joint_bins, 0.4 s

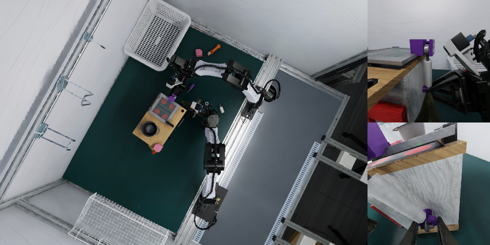R joints 5 125 83 -22 -75 -47, 430 -104 111, 4 97 -24, 95 -11 -28, 28. L joints -65 141 79 82 -68 17, 365 -100 144, 99 9 13, 9 -100 -1, 0. Camera 286 43 1378, 2 -4 -100, -89 -46 0

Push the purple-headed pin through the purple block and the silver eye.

128 129 129 127 129 125 0 128 128 128 128 128 128 0
